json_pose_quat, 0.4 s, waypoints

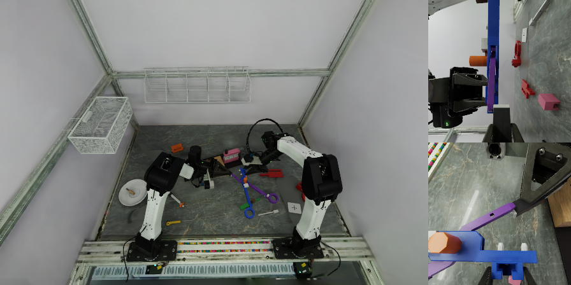R 319 -117 124, -19 69 -70, 96 26 -1, 26. L 325 -20 105, -29 -96 -2, -1 3 -100, 15. Camera -114 58 871, 64 -2 -77, -2 -100 1
{"right": {"position": [0.319, -0.117, 0.124], "rotation": [0.310, -0.561, -0.732, -0.232], "gripper": 0.026}, "left": {"position": [0.325, -0.020, 0.105], "rotation": [0.109, -0.097, -0.708, 0.691], "gripper": 0.015}}

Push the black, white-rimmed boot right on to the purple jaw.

{"right": {"position": [0.320, -0.117, 0.121], "rotation": [0.309, -0.563, -0.731, -0.231], "gripper": 0.014}, "left": {"position": [0.323, -0.022, 0.110], "rotation": [0.109, -0.106, -0.705, 0.693], "gripper": 0.000}}
